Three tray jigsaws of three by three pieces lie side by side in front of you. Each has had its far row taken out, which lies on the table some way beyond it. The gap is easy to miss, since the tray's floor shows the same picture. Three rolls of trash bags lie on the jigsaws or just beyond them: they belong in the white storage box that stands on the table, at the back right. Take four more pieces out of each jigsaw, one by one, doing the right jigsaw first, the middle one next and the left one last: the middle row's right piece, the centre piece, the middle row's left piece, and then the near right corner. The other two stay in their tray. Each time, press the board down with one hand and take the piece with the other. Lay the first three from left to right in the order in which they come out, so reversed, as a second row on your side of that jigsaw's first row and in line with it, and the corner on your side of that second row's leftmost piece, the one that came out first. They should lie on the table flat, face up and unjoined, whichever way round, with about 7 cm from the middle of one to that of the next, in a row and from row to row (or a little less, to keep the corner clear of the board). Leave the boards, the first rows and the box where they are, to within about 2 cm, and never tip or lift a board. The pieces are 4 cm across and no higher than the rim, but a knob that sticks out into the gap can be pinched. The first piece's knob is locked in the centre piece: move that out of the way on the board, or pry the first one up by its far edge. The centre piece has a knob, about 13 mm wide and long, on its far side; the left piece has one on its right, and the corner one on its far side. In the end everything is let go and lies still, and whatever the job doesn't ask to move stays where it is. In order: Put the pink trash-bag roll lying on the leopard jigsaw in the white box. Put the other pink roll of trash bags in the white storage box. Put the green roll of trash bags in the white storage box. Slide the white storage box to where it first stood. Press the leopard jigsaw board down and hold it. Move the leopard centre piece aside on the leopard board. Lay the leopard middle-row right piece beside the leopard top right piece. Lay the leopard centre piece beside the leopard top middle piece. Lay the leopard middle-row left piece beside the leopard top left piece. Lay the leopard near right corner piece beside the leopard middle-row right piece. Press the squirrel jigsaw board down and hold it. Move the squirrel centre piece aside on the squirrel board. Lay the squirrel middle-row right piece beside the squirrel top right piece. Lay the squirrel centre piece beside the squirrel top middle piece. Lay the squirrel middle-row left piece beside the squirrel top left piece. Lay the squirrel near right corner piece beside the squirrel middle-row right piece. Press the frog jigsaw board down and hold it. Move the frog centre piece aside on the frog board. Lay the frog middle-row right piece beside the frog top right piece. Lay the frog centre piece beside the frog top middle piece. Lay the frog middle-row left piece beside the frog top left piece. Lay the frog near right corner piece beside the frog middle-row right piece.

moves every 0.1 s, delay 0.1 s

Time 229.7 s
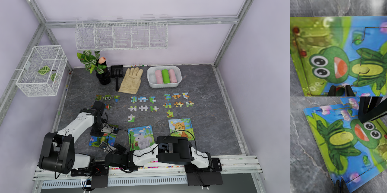C557 R449739316442560555555479581000 L436734337500600502483502401012

R502502500 L518502531498494501490
R502502500 L519504532498493501490
R502502500 L519504533499493500490
R502502500 L518504532499493501490
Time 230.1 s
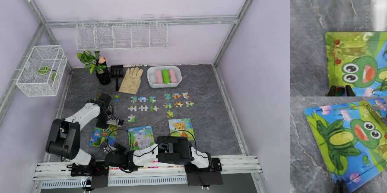C557 R449739316442560555555479581000 L443733348500600501485501401012

R502502500 L518504533499493501490
R502502499 L519505533498494501490
R502502499 L517505531498494501490
R502502500 L517506531497494501490
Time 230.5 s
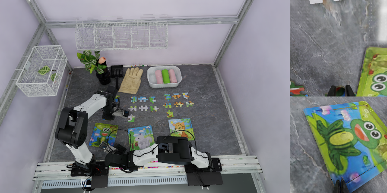C557 R449739316442560555555479581000 L449732361500600502489502401012

R502502500 L517506531497493501490
R502502500 L517507530497494501490
R502502500 L517511529497494501490
R502502500 L517515528496494502490
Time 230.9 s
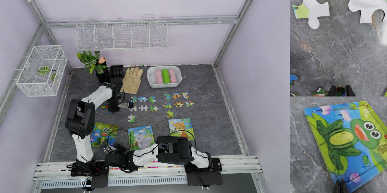C557 R449739316442560555555479581000 L456732374501600503493503400012

R502502500 L512515519496494502490
R502502500 L508519512496495502490
R502502500 L503520505496496502490
R502502500 L502520503497497501490
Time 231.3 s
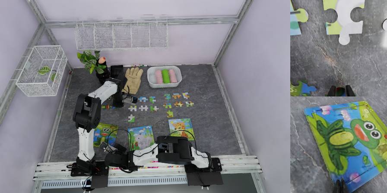C557 R449739316442560555555479581000 L460735382500600502496502400012

R502502500 L500520501497497501490
R502502500 L500515500498498501490
R502502500 L500513500
R502502500 L500508500499498501514
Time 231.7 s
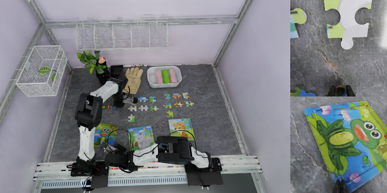C557 R449739316442560555555479581000 L460737382500600500497500400012

R502502499 L500504501499498501512
R502502499 L500497501499498501509
R502502500 L500491500
R502502500 L498488495499490500500
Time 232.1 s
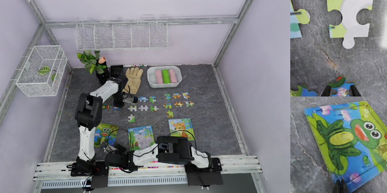C557 R449739316442560555555479581000 L461735383500600501497501400023

R502502500 L497485489499482500500
R502502500 L493488478499475499500
R502502500 L491489468500472499500
R502502500 L489495461500470498500
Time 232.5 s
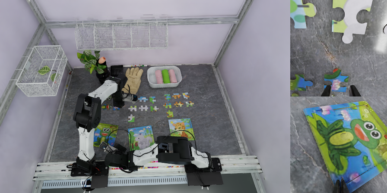C557 R449739316442560555555479581000 L459732379500600500512500401023

R502502500 L491499464502469498500
R502502500 L493501467503469497500
R502502500 L494501469504469497500
R502502499 L494500470504469497500
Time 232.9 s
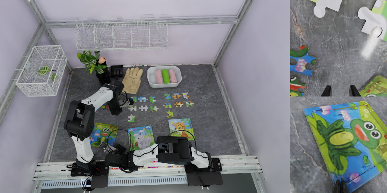C557 R449739316442560555555479581000 L456731365500600498538498407023

R502502499 L493500470504468497500
R502502500 L493501470504468497500
R502502500 L493502469503468497500
R502502500 L493502469503468497500
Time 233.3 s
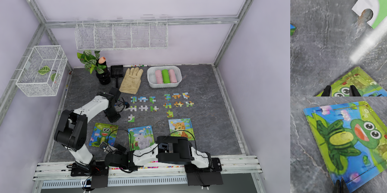C557 R449739316442560555555479581000 L453730354501600500562499422023

R502502500 L492502469503468497500
R502502500 L491503468503468498500
R502502500 L491503469502469498500
R502502500 L494503479502476499500
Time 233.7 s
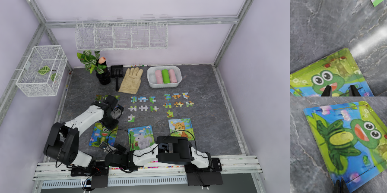C557 R449739316442560555555479581000 L450730342503600503582499442023

R502502500 L494504482501476499500
R502502500 L494506483501477499500
R502502500 L493507483500479500500
R502502500 L494509487501478500500
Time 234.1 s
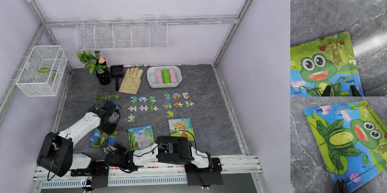C557 R449739316442560555555479581000 L449730336504600505592498461023

R502502499 L495511491501477500500
R502502499 L496512493501479500500
R502502500 L497512498502485500500
R502502500 L498512502502491500500
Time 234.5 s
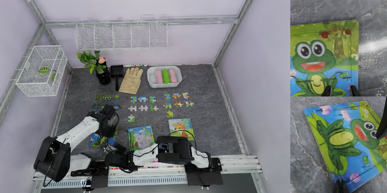C557 R449739316442560555555479581000 L448732332504600504597497478023

R502502500 L498513503502495500500
R502502500 L498512503502496501500
R502502500 L498512502502497501500
R502502500 L498513501501497502500
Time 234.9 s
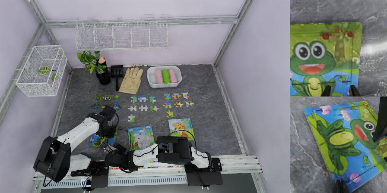C557 R449739316442560555555479581000 L448734333505600506598496482023

R502502500 L497512501
R502502500 L497510500
R502502500 L497508500
R502502499 L497508500
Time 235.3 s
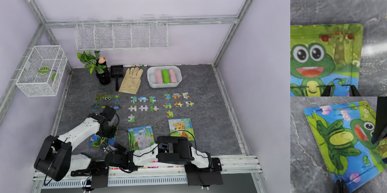C557 R449739316442560555555479581000 L449735333505600506598496483023

R502502499 L496508500
R502502500 L496508499
R502502500 L496507499
R502502500 L497504501
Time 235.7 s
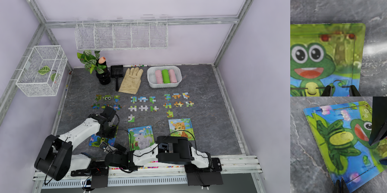C557 R449739316442560555555479581000 L448736332505600506599496484023

R502502500 L498501502
R502502500
R502502500
R502502500
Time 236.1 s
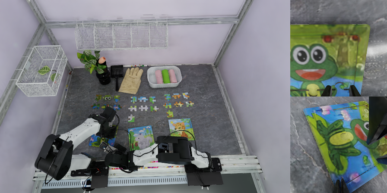C557 R449739316442560555555479581000 L448737333504600507599498485023

R502502500
R502502500 L500503497498500500500
R502502500 L499507494496500501500
R502502500 L498508493495500502500
R502502500 L499508493495500502500
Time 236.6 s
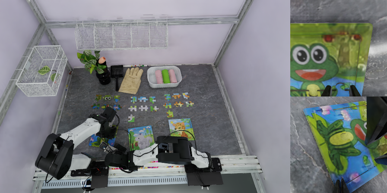C557 R449739316442560555555479581000 L447738332502600505599498485023

R502502499 L500505496497500501500
R502502499 L500503497
R502502500 L499503497498500501500
R502502500 L499505496496500501500
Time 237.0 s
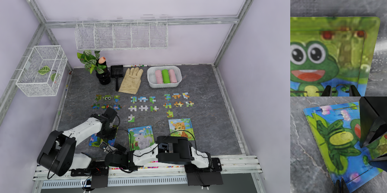C557 R449739316442560555555479581000 L447739331501600502599499485023

R502502500 L498506495496500501500
R502502500 L498505495496500501500
R502502500 L499504496497500501500
R502502500 L499504496497500501500
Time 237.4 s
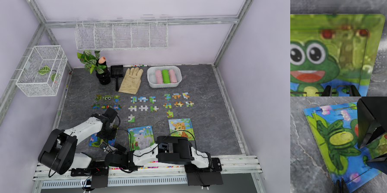C557 R449739316442560555555479581000 L447740331500600500599500485023

R502502500 L499504496497500501500
R502502500 L499504496
R502502500 L499504496
R502502500 L499504496
R501502500 L499504496497500501484
L499504496497500501484
L499502496497500501493
L499502495
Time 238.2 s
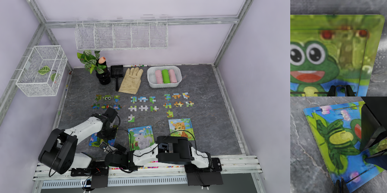C557 R449739316442560555555479581000 L447740331500600500599500485012

L498502496
L498502496
L499498497498500500490
L500494498499500500490
L500491498
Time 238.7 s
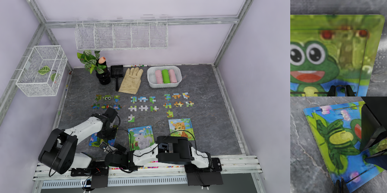C557 R449739316442560555555479581000 L447740331500600500599500485012

L500488498
L500484498
L500482498
L500485499
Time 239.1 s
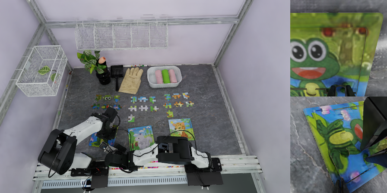C557 R449739316442560555555479581000 L447739330500600499599500485012

L501489500
L501492500
L501493500
L501493500
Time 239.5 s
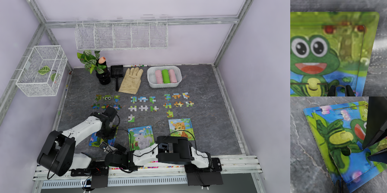C557 R449739316442560555555479581000 L447737330500600499599500485012

L501493500
L501494500
L501496500
L501498500
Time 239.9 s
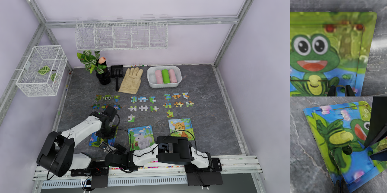C557 R449739316442560555555479581000 L447736330500600499599500485012

hold
hold
hold
R501490500 L497497507
R501480500 L493493512501499499490
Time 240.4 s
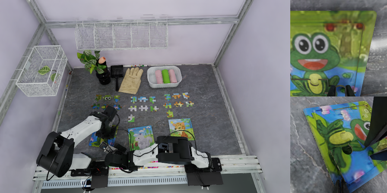C557 R449739316442560555555479581000 L447735330499600499599500485012

R504467500 L486494524
R508455501 L480497531500499500490
R506447501 L478501531498500500490
R510439503501500507500 L477503532498501500490
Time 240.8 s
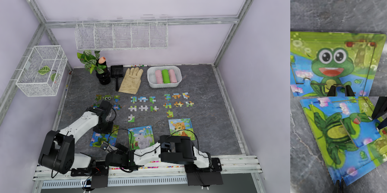C557 R454739315448566554552474582000 L442732338500600501600500490012

R512430504502500512500 L477504533499501500490
R512426505502501515500 L478504532
R511431507502501517540 L478505534499502500490
R510440508502501518540 L477505536499501500490
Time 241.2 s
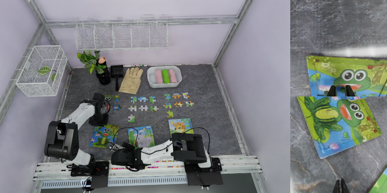C557 R464732315451569553549471582007 L434732349500600500600500494012

R511449509502501517540 L478505535
R508452509502502518540 L477505533499501500490
R502450509502502519540 L476506532499501500490
R498450509502502520527 L477507530498500500490
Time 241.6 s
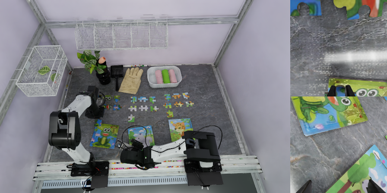C557 R476731316453571553548470582074 L427732361500600501600500496012

R492450509502501521510 L477511531498500500490
R488451508503501521500 L477514531497500500490
R482452507503501521500 L482514521
R477451506503501521500 L486517514
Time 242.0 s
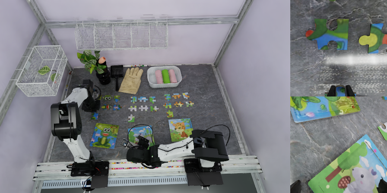C557 R483730317454571553548470583092 L418733373500600502600500499012

R474451506503502521500 L490520507497501499490
R474452506503502521500 L493520506
R474452506503502521500 L495519504
R475452506503502521500 L497514503
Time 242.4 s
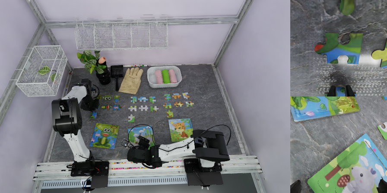C557 R483730317453571552548471583092 L416736374500600499600500499012

R476455506502502519500 L498511503
R480464506502502516500 L498506502500501500514
R484475505502502511500 L498502501500501500512
R490486503502501507500 L498491501500501499509
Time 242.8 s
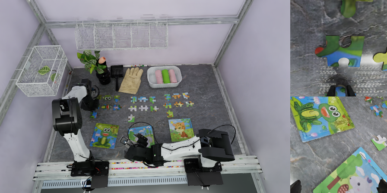C557 R478721317445564553552477582092 L416737375500600500600500499018

R495493502501501504500 L498481501
R498497501 L498468496
L497460488
L497464485
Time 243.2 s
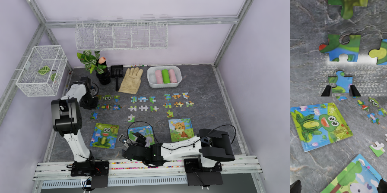C557 R476718318442560555554478581092 L416731375500600500600500499023

L496472474
L496482465
L496488459497501499500
L497493465497501499500
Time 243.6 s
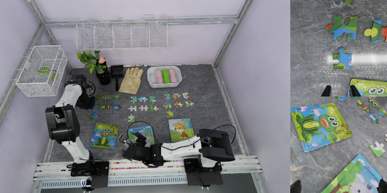C557 R476718318442560555554478581092 L415720367499600501600501500023

L497499472498501499540
L497504475498501499540
L497506476498501499540
L498504480499502499530
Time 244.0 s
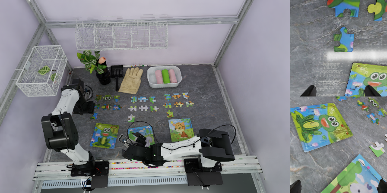C557 R476718318442560555554478581092 L414719360500600500600500500067

L498504484499502499520
L498504486499502499506
L499504490
L499505489
